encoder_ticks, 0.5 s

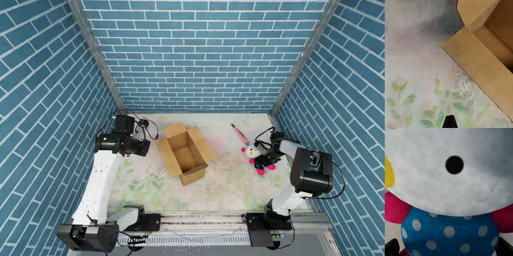R joints -15 98 55 -41 -6 -39, 297 -364 33, 12 7 -99, 42 -91 -1, 93. L joints -3 66 77 -70 7 13, 263 272 268, 49 -16 -86, -30 -95 0, 0. Camera -131 62 880, 64 -1 -77, -1 -100 1
1882,3158,2676,1578,1976,1606,93,2019,2801,2921,1246,2132,2195,0

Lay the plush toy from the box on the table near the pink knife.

1873,3062,2864,1309,1970,1597,94,2019,2801,2921,1246,2132,2195,0
